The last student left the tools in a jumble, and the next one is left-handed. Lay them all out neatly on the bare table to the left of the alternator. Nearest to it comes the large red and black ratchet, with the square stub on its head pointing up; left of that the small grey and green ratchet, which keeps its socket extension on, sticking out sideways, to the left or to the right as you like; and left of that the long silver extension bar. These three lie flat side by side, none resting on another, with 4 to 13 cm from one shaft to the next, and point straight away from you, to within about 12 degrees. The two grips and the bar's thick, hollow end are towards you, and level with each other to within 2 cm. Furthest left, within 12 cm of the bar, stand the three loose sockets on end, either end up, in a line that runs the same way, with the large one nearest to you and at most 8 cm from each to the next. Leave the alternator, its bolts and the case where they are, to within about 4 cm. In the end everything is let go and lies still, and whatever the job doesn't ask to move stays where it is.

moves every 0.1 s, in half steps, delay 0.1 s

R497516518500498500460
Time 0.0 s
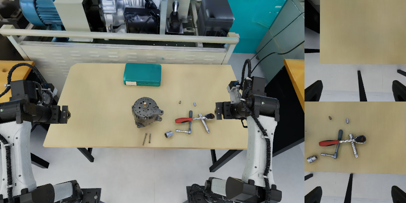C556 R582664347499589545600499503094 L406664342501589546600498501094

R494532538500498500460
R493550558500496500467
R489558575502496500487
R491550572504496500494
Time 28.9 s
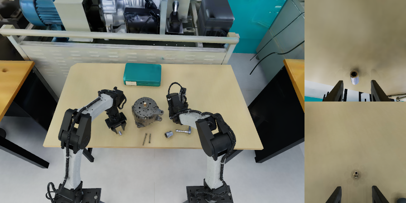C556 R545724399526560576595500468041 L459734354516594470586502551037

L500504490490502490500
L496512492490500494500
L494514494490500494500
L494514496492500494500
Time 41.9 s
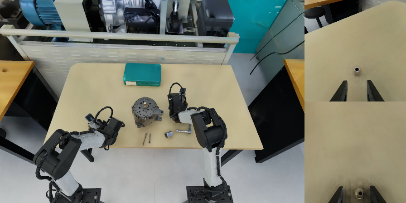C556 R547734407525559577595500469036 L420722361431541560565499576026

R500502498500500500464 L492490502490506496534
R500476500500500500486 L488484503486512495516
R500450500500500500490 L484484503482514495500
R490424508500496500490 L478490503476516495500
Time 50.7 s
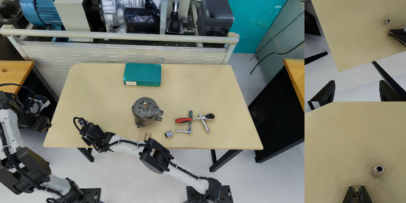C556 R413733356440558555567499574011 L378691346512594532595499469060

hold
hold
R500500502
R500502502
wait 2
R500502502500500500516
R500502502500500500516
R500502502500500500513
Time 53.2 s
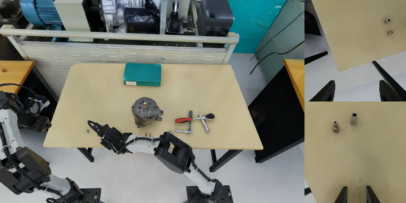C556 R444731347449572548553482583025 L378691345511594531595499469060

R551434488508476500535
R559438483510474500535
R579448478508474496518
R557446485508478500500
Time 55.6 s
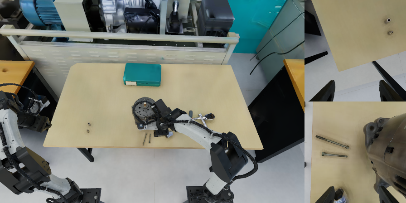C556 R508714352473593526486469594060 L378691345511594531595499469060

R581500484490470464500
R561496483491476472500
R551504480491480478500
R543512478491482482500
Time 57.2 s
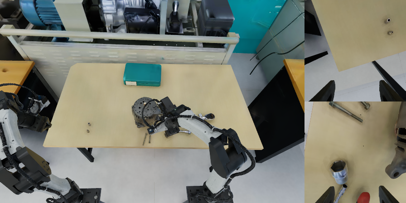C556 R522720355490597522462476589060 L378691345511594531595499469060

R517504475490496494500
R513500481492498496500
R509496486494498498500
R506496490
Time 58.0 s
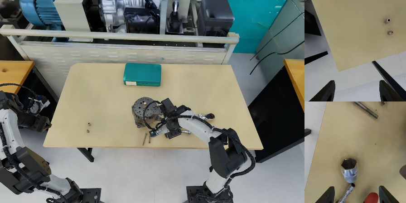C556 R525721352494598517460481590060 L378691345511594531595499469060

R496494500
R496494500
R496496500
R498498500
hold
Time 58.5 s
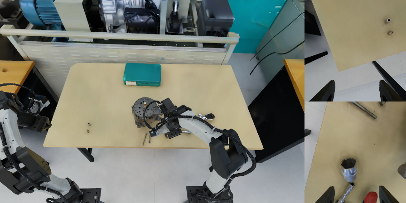C556 R525721352493598518460481589060 L378691345511594531595499469060

hold
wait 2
R502506498506500490495
R504514496511502477495
R508522496518502463500
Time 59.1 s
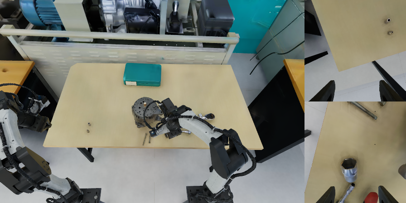C556 R525721351494598518459481589056 L378691345511594531595499469060

R510528498526504455500
R514538503528508451500
R519544513528510451500
R517538519524512461500
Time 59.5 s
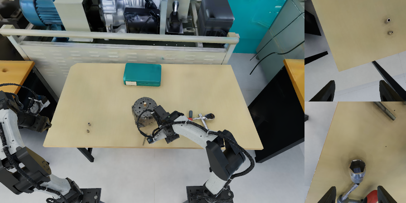C556 R525725348513596526453482586056 L378691345511594531595499469060

R513536523519510473500
R509530524517508481500
R503530522513506485500
R501534518511506487500
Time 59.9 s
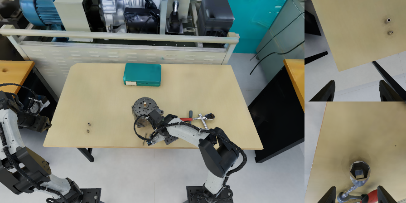C556 R527728349522593531453482587056 L378691345511594531595499469060

R499534516510504490500
R499534514510504490500
R499532514510504490500
R499526512510504492500
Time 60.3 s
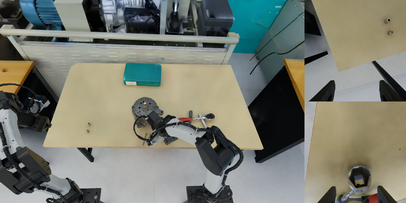C556 R527730350524592532454482587056 L378691345511594531595499469060

R499522512508504492500
R498520510508504492500
R498518510508502492500
R498516510508502492500
R498516510508502492500
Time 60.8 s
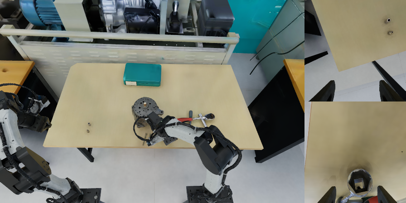C556 R527731351525591533454482587056 L378691345511594531595499469060

R498514508506502494500
R500508508506502496500
R500500506
hold
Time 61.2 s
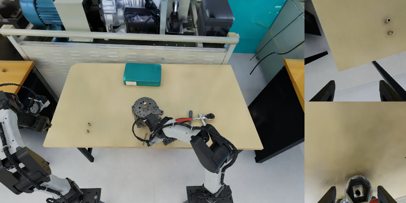C556 R527733352527590535454481587056 L378691345511594531595499469060

hold
hold
hold
R500502498498500500460
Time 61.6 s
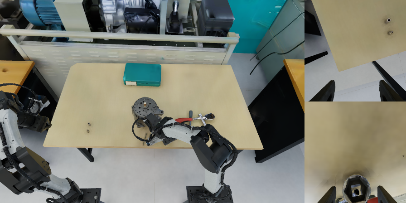C556 R527733352528589535454480587056 L378691345511594531595499469060

R500502498498500500460
R500502498498500500464
R500502498498500500468
R500502498498500500468
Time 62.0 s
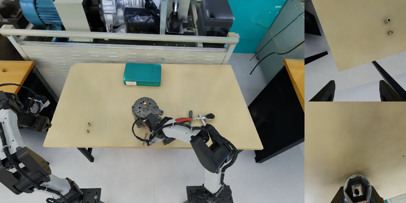C556 R526733352528589535454480587032 L378691345511594531595499469060

R500502498498500500468
R500476498
R500450498
R496432492498502510490
R491416488499504522490
R483430479502508538490
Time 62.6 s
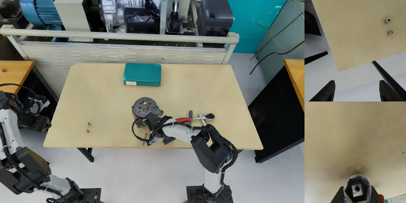C556 R527730351527590533454482587032 L378691345511594531595499469060

R477446473502512550490
R469470469503512556490
R459490472501514560490
R433484485505516564490
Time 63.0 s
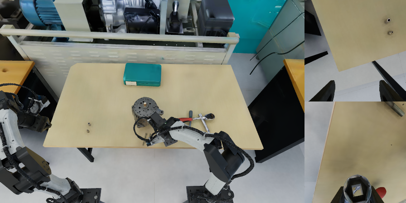C556 R525726345514594531461476589032 L378691345511594531595499469060

R408470498511518570490
R390456509517518565490
R381448514517518559490
R375444514517516555490
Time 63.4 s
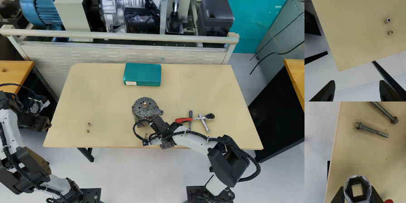C556 R515727342493594533477466591032 L378691345511594531595499469060

R405448518514514543490
R401444525514514541490
R393444527514516539490
R377444526514516541490
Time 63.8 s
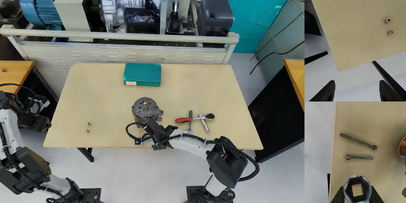C556 R504725341484592536487462591032 L378691345511594531595499469060

R395446525514514535490
R399446525512516535490
R397444527512518535490
R383444526514518537490
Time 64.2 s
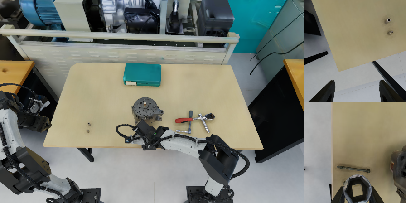C556 R492723341478590538496460592032 L378691345511594531595499469060

R401446525514514535490
R401450527510516538490
R397452533508518540490
R379454534506518544490
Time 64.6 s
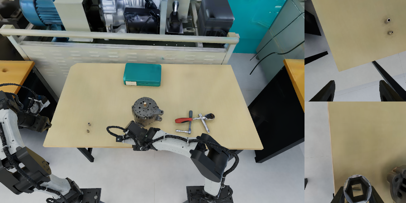C556 R480723341472588539505461592032 L378691345511594531595499469060

R395452529508514540490
R397454533504514542490
R392454539502514546490
R376458546500514552490
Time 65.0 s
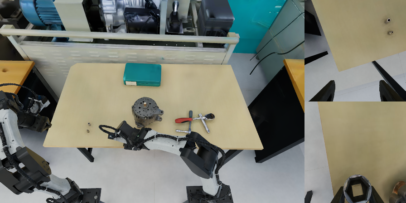C556 R469725343467585541516462591032 L378691345511594531595499469060

R398456537502510546490
R395452531500508548490
R385444527500510550490
R365442532501512556490
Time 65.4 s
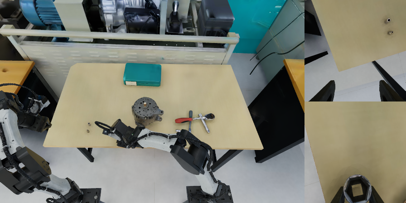C556 R459727347461582541526467591032 L378691345511594531595499469060

R389442525502508548490
R391440517502508548490
R387436513502510550490
R367432514503512556490
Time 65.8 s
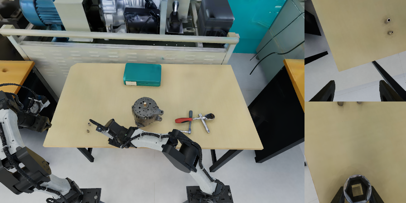C556 R448728348453578542535473590032 L378691345511594531595499469060

R362432506501514560490
R364430500501514560490
R388428503503512554490
R394424503503514554490
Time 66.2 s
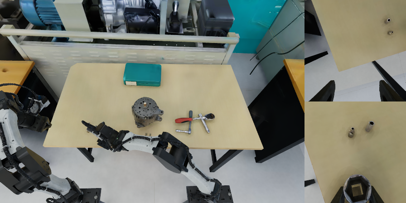C556 R432730345444571542544483588032 L378691345511594531595499469060

R396422503503516554490
R396424505503516554490
R402428501502516552490
R420442504504512546490
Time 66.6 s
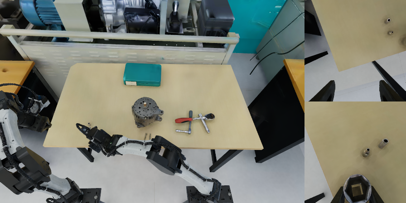C556 R422730342437565543551492586032 L378691345511594531595499469060

R434450509506510542490
R449444516508508536490
R459450520507508532490
R465460518507506526490
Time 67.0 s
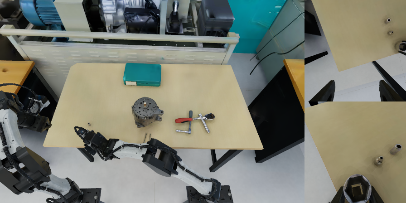C556 R417732341434560545554497584032 L378691345511594531595499469060

R469464515507504524490
R471470513509502522490
R473476511507502520490
R476480511507502518490
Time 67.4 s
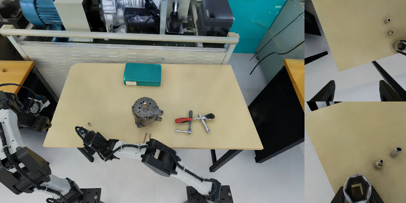C556 R416732342432557546555499583032 L378691345511594531595499469060

R478486511507502516490
R482492509507500514490
R482494509505500512490
R486494507504500510490
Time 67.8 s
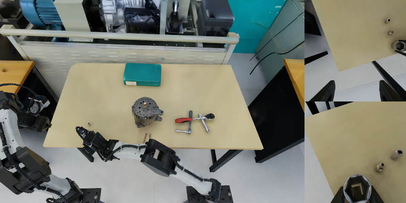C556 R415732343431555547555499583032 L378691345511594531595499469060

R488492507504500510490
R488494507504500508490
R488494507504500508490
R488494507504500508490
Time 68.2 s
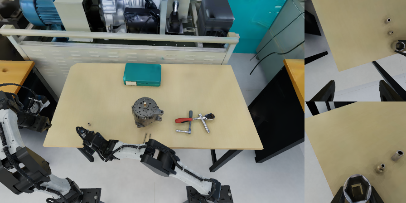C556 R414732343430554547555500583032 L378691345511594531595499469060

R490492504504500506490
R492492504
R496494502
R496494502
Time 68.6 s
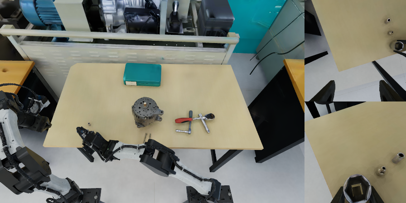C556 R413732343429552547556500583032 L378691345511594531595499469060

R498494502
R498494502
R498494502
R498494502
R498494502
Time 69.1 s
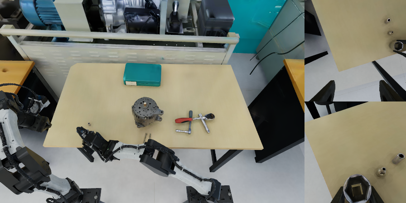C556 R413732343429552548556500583032 L378691345511594531595499469060

R500494500
R500494500
R500496500
R500494500
R500494500
R500496500
R500496500
R500496500
R500496500
R500496500
R500496500
R500498500
R500500500
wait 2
R500500500500500502516
R500500500500500502516
